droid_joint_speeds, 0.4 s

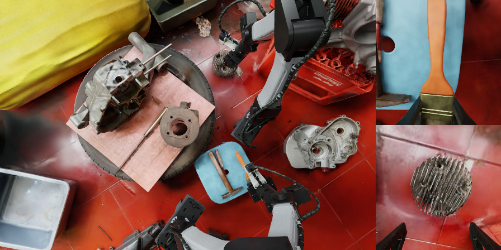R joints -48 117 47 -12 -8 -40, 229 -465 135, 19 -2 -98, -12 -99 -1, 82. L joints -124 120 63 -34 -15 -100, -151 -52 167, 22 -14 -96, -41 -91 3, 35. Camera 150 0 971, 7 -10 -99, -80 -60 0

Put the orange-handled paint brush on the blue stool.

[0.00, 0.00, 0.00, 0.01, 0.01, 0.00, 0.11, 0.00, 0.01, 0.00, 0.00, 0.00, 0.00, 1.00]
